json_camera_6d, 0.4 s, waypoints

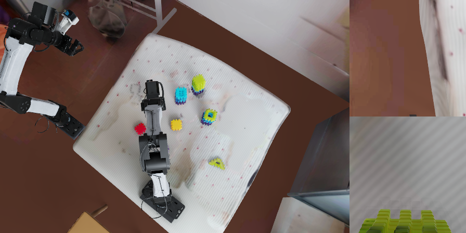R -100 -58 1262, -7 -6 100, 98 -17 6, 49. L -420 -305 1064, 29 -10 95, 80 57 -19, 94. Camera 1234, 0 -31 -95
{"right": {"position": [-0.100, -0.058, 1.262], "rotation": [-0.167, -0.984, -0.068, 0.983, -0.171, 0.063], "gripper": 0.049}, "left": {"position": [-0.420, -0.305, 1.064], "rotation": [0.524, -0.815, -0.247, 0.800, 0.570, -0.187], "gripper": 0.094}}

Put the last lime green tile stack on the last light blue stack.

{"right": {"position": [-0.086, -0.098, 1.139], "rotation": [-0.084, -0.992, -0.095, 0.995, -0.088, 0.037], "gripper": 0.032}, "left": {"position": [-0.419, -0.305, 1.064], "rotation": [0.524, -0.815, -0.248, 0.799, 0.571, -0.187], "gripper": 0.095}}
